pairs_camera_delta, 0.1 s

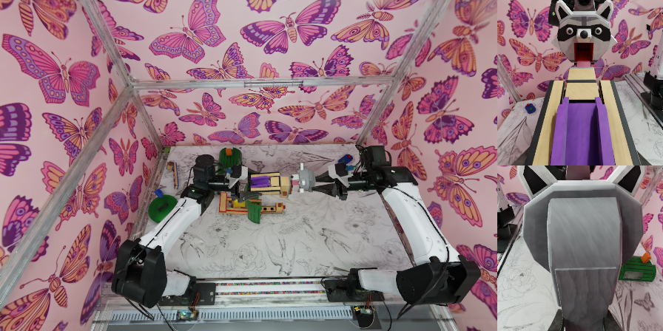R 215 60 669, -95 9 31, 6 -89 44, 28. L 33 63 689, 100 3 2, -2 90 -44, 66. Camera 888, -1 -62 -78

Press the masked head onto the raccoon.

R: position x=-15 y=-6 z=-9 rotation rx=+1.2 ry=-4.6 rz=+0.4 grip=-28 | L: position x=+0 y=+0 z=+0 rotation rx=+0.2 ry=-0.1 rz=+0.2 grip=-41
